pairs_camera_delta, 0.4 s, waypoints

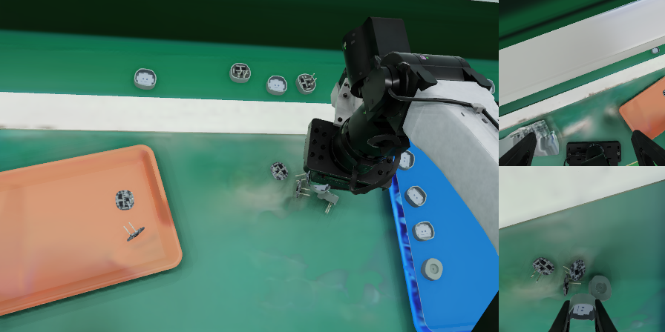R 95 16 742, -25 36 90, 96 24 17, 25. L -387 -145 389, -11 -11 99, 94 33 14, 94. Camera 705, 26 -34 -90

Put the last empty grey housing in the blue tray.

R: position x=+151 y=+27 z=+21 rotation rx=+1.8 ry=-1.9 rz=-2.3 grip=-11 | L: position x=+0 y=+0 z=+0 grip=+1
